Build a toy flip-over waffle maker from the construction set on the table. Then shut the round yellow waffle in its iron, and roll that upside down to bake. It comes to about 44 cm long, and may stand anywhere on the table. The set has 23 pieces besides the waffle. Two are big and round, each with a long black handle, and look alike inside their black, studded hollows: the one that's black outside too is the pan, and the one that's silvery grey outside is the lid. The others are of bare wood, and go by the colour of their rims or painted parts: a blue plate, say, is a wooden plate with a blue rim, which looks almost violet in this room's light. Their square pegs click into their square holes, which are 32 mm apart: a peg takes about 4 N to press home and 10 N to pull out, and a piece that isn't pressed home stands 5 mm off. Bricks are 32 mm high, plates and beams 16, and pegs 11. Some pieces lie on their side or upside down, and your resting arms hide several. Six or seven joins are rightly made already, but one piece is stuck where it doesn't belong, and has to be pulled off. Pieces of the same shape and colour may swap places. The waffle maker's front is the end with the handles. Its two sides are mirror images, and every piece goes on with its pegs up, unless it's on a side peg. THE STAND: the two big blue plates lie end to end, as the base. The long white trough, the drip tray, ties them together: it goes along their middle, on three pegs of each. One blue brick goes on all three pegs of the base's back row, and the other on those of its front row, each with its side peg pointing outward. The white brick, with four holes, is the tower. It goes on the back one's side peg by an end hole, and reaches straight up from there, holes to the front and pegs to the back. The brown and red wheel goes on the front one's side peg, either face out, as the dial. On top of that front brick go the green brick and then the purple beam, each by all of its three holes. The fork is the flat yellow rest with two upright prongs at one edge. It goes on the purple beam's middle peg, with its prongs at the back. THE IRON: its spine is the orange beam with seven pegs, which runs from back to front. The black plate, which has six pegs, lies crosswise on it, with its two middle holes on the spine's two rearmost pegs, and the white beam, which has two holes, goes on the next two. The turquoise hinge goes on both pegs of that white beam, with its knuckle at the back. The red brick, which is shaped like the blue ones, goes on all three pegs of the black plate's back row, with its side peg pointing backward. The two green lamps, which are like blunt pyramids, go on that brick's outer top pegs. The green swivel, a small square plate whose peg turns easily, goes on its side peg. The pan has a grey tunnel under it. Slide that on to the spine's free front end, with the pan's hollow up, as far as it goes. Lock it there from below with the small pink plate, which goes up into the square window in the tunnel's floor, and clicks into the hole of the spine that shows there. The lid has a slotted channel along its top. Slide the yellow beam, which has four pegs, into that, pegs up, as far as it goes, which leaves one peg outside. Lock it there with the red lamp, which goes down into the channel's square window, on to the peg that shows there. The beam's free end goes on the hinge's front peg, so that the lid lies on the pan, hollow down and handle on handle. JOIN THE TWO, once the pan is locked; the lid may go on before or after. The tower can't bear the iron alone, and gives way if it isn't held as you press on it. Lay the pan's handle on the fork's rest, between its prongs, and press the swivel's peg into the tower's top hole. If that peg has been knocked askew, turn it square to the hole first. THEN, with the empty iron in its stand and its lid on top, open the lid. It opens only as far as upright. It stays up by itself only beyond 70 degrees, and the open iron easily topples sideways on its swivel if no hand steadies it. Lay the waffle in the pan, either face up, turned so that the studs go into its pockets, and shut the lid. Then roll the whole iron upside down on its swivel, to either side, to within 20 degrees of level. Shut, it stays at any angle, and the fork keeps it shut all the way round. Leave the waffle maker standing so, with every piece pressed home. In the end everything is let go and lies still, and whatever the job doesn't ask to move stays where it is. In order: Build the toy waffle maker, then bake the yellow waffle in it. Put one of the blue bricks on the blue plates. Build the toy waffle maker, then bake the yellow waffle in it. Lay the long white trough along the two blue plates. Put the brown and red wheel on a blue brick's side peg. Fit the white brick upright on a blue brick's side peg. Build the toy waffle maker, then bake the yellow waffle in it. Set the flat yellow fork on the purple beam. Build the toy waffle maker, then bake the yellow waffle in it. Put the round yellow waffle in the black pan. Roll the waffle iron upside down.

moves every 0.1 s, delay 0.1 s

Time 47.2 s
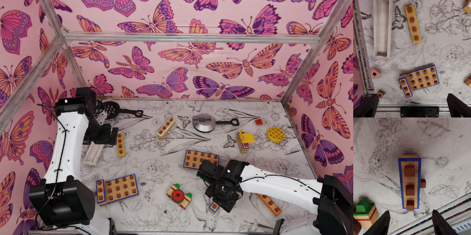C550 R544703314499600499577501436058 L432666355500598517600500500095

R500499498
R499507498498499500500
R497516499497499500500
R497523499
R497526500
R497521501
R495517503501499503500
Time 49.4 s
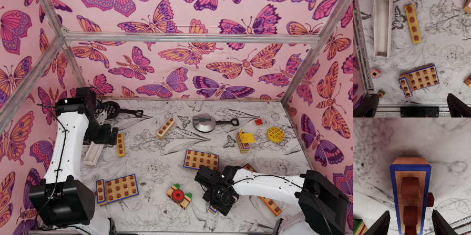C550 R543713314498600497577500437049 L432666355500598517600500500095

R501501499500500500477
R501501500500500500486
R501501500500500500486
R501501499500500500486
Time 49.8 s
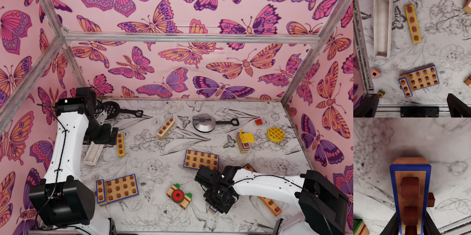C550 R543713314498600497577500437031 L432666355500598517600500500095

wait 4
R500492500
R500484500
R499471509500497500490
R496459520500493500490
R493458542501486501490
R496466553501480500490
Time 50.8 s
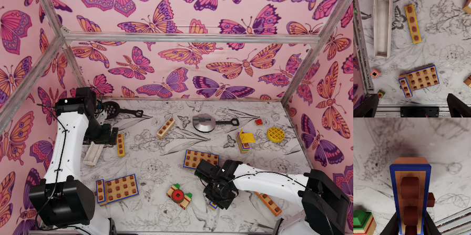C550 R542707318498600498579500439032 L432666355500598517600500500095

R504480559500475498490
R509486559499472497490
R513488560500470498490
R515488561501469498490
